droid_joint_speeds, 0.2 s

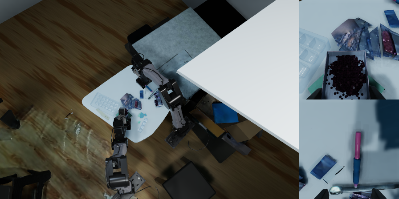R joints -12 115 91 -67 0 -8, 366 -304 73, -3 2 -100, -7 -100 -2, 52. L joints -40 103 39 28 6 4, 325 -58 48, 54 -59 -59, -74 -67 -1, 54. Camera 3 42 1368, 20 -21 -96, -73 -68 0

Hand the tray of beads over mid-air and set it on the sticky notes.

[-0.01, 0.00, -0.01, 0.03, -0.01, 0.00, 0.50, 0.00, -0.01, 0.00, -0.02, 0.00, 0.00, 0.45]
